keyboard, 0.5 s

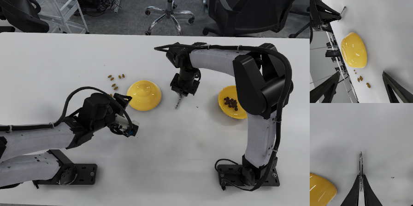R 110 695 401, 0 100 -2, 90 0 -43, 7. L -120 663 324, 47 63 61, -39 77 -50, 91. Camera 715, -1 89 46, 100 1 0

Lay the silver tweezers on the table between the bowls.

R> s1 x1 L> r3
